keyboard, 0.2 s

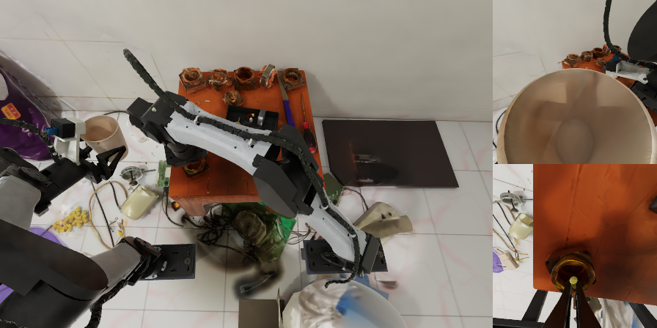R -143 582 242, 0 100 7, 97 -1 26, 8. L -327 488 243, 42 40 82, 89 -3 -45, 71. Camera 641, 2 93 37, 100 -2 0

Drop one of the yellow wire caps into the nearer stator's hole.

R> f1 x8 L> x26
